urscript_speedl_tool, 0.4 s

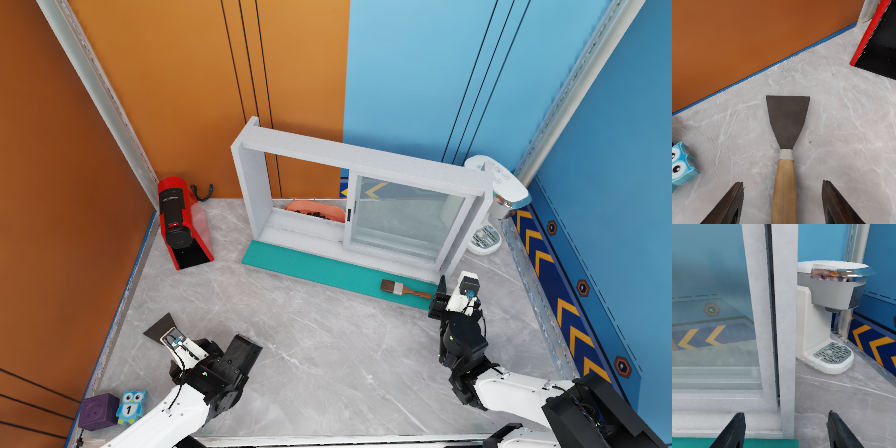R 302 729 407, 24 8 97, 97 1 -24, 52. L -308 805 260, -70 47 54, 61 2 79, 51. Camera 901, 3 78 62, 100 -3 0

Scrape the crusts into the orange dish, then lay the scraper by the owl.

speedl(in_tool([0.000, 0.000, 0.000, 0.00, 0.00, 0.00]), a=5) # right
rq_move(114) # right
speedl(in_tool([0.001, 0.002, 0.000, -0.01, 0.00, -0.02]), a=5) # left
rq_move(115) # left
